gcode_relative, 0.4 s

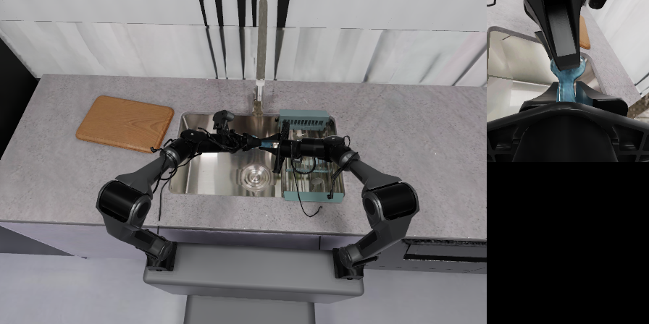R 319 -18 373, 33 88 -34, 88 -17 44, 19. L 314 17 386, 33 -80 -49, 34 59 -73, 46. Camera -193 18 1177, 48 3 -87, 4 -100 -1

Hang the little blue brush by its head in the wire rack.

T1 G91 G1 X0.0 Y0.0 Z0.0 A0.0 B0.0 C0.0 S0.0
T2 G91 G1 X0.2 Y-0.3 Z0.0 A0.0 B0.0 C0.0 S2.2
